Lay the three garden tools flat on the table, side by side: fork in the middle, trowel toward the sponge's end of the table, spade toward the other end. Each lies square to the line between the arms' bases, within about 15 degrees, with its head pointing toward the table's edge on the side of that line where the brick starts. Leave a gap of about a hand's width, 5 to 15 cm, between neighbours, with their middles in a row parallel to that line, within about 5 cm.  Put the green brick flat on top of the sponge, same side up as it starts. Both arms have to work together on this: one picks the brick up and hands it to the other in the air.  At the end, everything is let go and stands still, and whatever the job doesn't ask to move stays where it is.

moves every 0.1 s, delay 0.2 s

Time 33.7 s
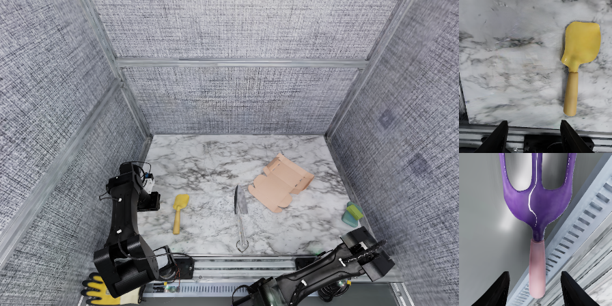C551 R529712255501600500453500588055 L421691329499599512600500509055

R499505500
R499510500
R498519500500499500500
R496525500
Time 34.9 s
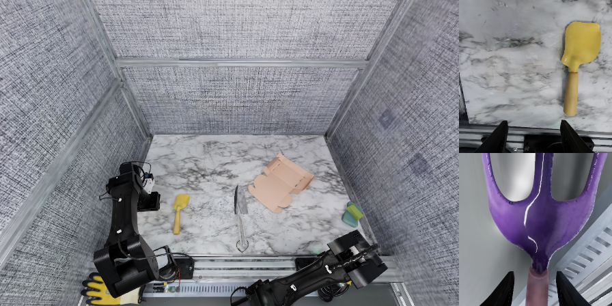C551 R528721254501600500450500587045 L421691329499599512600500509055

hold
hold
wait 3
R500500500500501500460
R500500500500501500460
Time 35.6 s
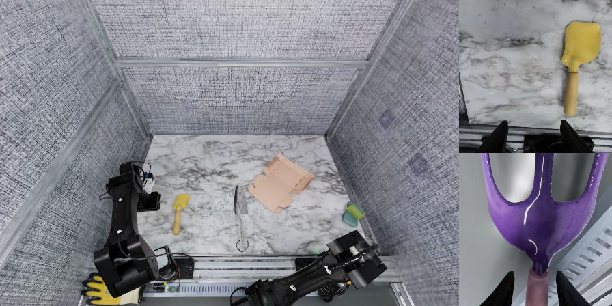C551 R528722254501600500450500587045 L421691329499599512600500509055

R500500500500501500476
R500500500500501500480
R500493500500501500480
R500486500500501500480
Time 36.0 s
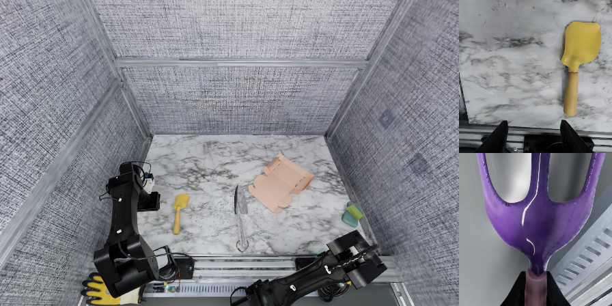C551 R528722255500600500450500587021 L421691329499599512600500509055

R500466501
R499447501
R485439519499516502490
R477442537499530502490
R472462557500544500490
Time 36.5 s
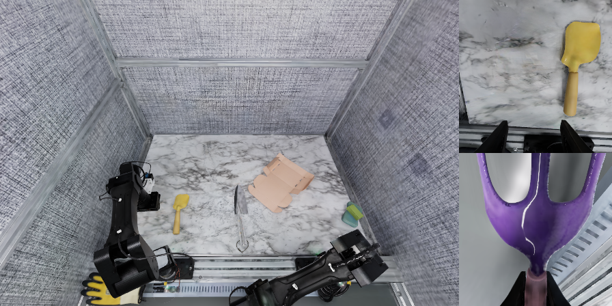C551 R527715255501600501452500588021 L421691329499599512600500509055

R473478562500549498490
R471491561500551497490
R468496560500553497490
R464495559500554499490
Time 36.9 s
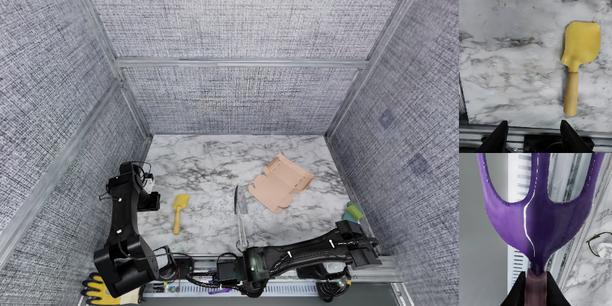C551 R515704273499600500493500600021 L421691329499599512600500509055

R462494559500555501490
R462495559500555501490
R463497559500556500490
R463500559499556500490
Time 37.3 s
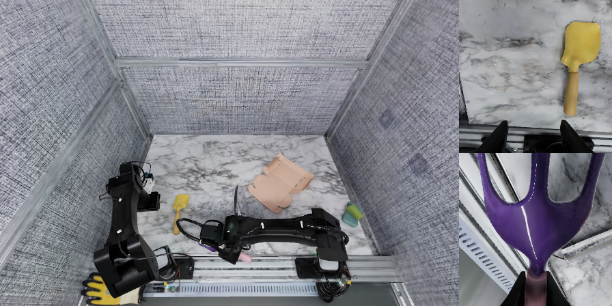C551 R502705294501600500547500588021 L421691329499599512600500509055

R465501559499557500490
R468502556499555499490
R470502552499554499490
R479509537499543498490
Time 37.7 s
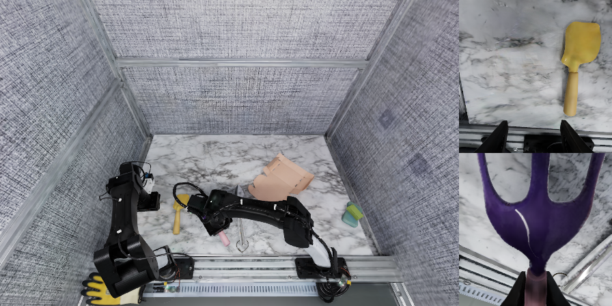C551 R488707316499600500587501549021 L421691329499599512600500509055

R490515523498534497490
R502522508497521496490
R504524501498513497490
R502521498500507499490
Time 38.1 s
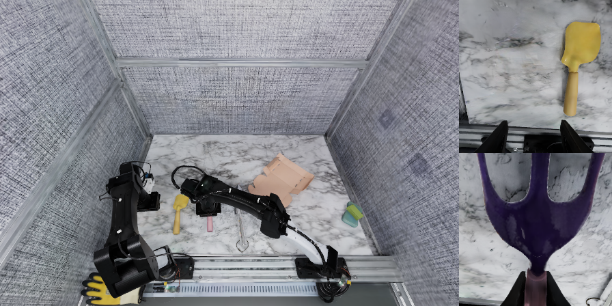C551 R479713331499600500600501509021 L421691329499599512600500509055

R496517499501504502490
R491504501502502505490
R491495501502501505490
R492495501501501504490
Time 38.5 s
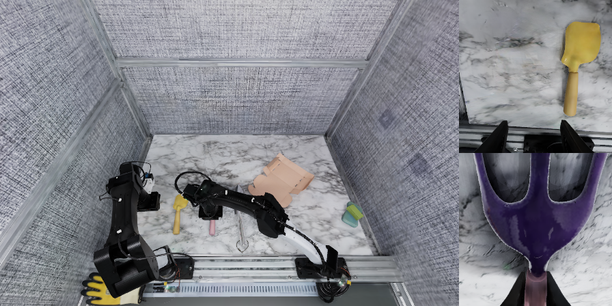C551 R482723330505600498600495502021 L421691329499599512600500509055

R492495501501501504490
R492495501501501504490
R492495500501501504490
R492495500501501504490
R493495501501501504490
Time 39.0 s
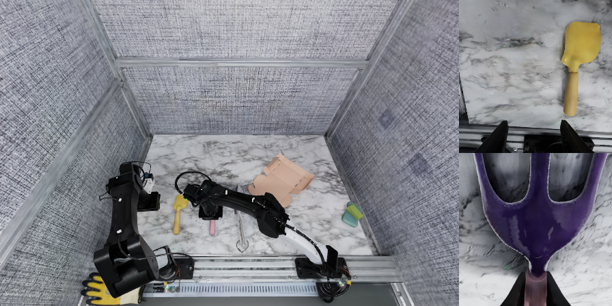C551 R482723330505600498600495501021 L421691329499599512600500509055

R497495499
R500495499
R502495498
R502495498
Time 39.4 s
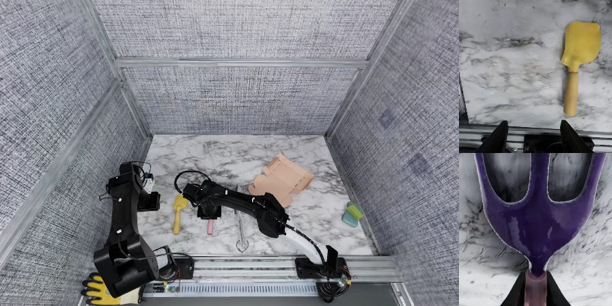C551 R480723331501600499600499500021 L421691329499599512600500509055

R501495499
R500496499
R500496499
R500496499
R500496499
R500496499
R501496500
R501496500
R501497500
hold
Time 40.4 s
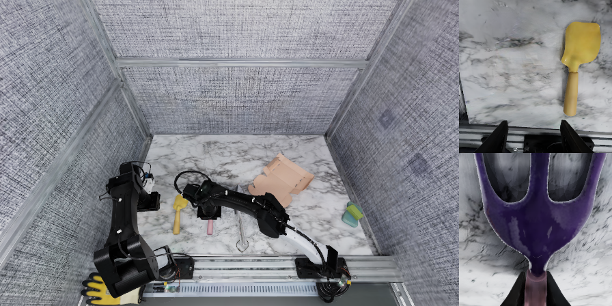C551 R480723331501600499600499500021 L421691329499599512600500509055

hold
hold
hold
hold
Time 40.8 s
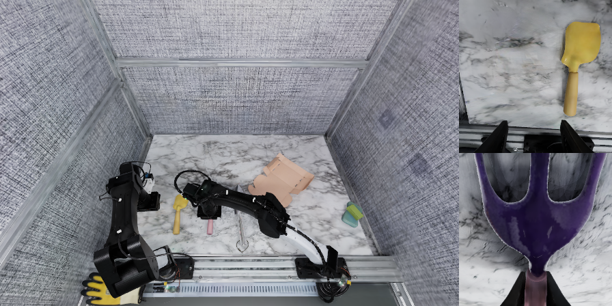C551 R480722331501600499600499500021 L421691329499599512600500509055

R500501501500500500536
R500500501500500499536
R500494501500500500528
R500487501
R502472501
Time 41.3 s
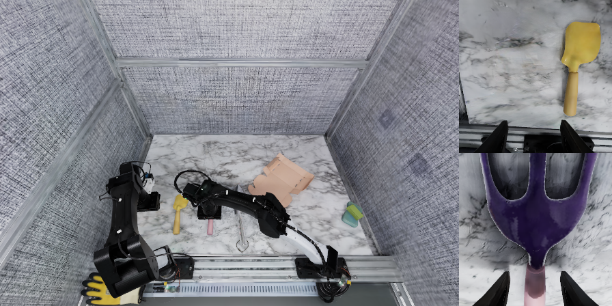C551 R480721331501600499600499500055 L421691329499599512600500509055

R503455500501500499500
R522446501504500499500
R545453499506500495500
R565473496506500490500
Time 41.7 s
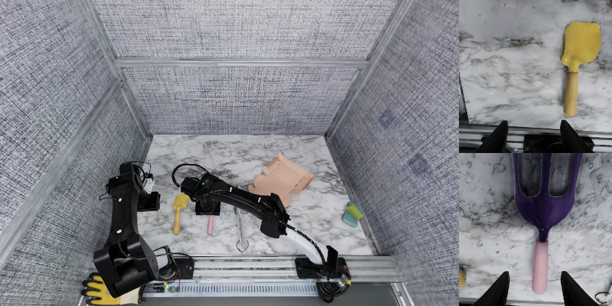C551 R478707332494600502600506500055 L421691329499599512600500509055

R554470505510500497500
R536478511511499501500
R522488514510500502500
R508502514506500501500
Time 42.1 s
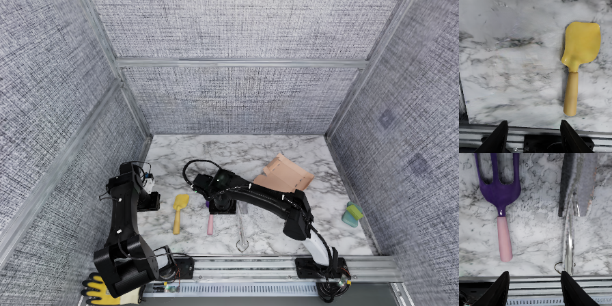C551 R497693327502600506600498500055 L421691329499599512600500509055

R501510511504499499500
R498512510
R499511509
R499511508
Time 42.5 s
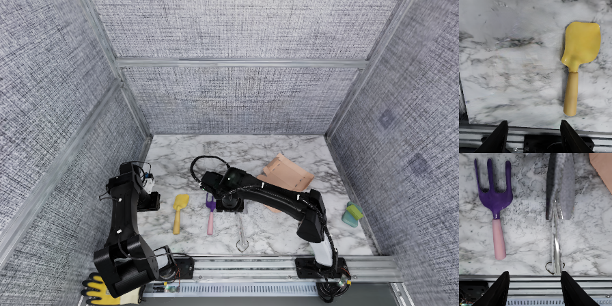C551 R501689329500599512600500500055 L421691329499599512600500509055

R499510508
R499509507
R500509505
R500509503
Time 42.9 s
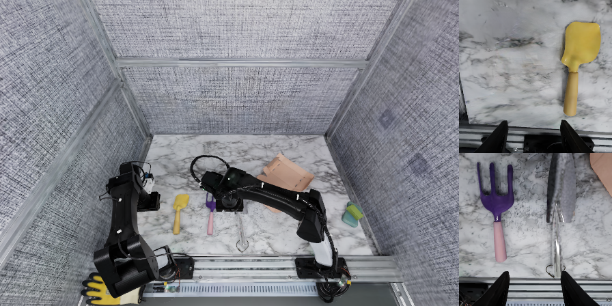C551 R501690330499599513600500501055 L421691329499599512600500509055

R500508501
R500506500
R500504500
hold
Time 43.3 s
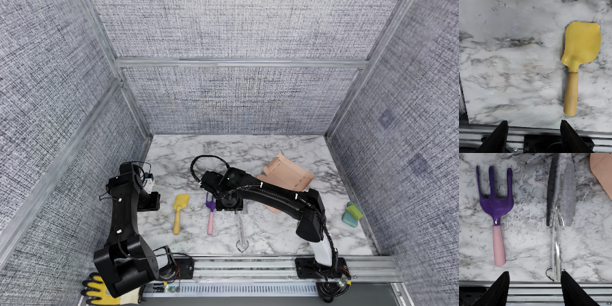C551 R501691331500599514600499501055 L421691329499599512600500509055

hold
hold
hold
hold
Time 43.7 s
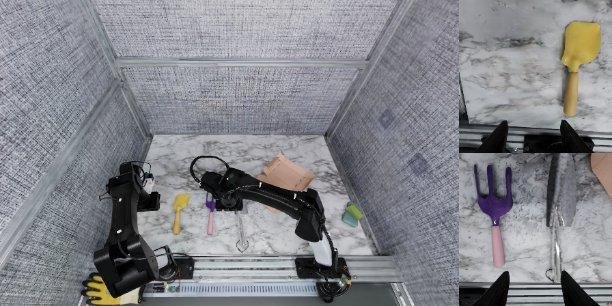C551 R501692331501599514600499501055 L421691329499599512600500509055

hold
hold
hold
hold
